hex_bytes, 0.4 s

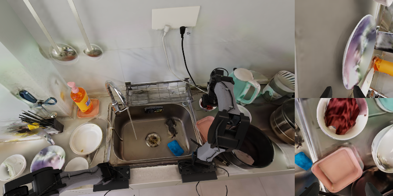R 349 740 452, 23 97 8, 97 -22 -6, 65. L -538 844 68, -24 61 76, -17 -80 58, 31. Camera 902, -2 82 57, 100 3 0

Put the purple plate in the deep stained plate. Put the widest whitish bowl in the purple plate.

893A529257247ED7E4484800800800800800800A79
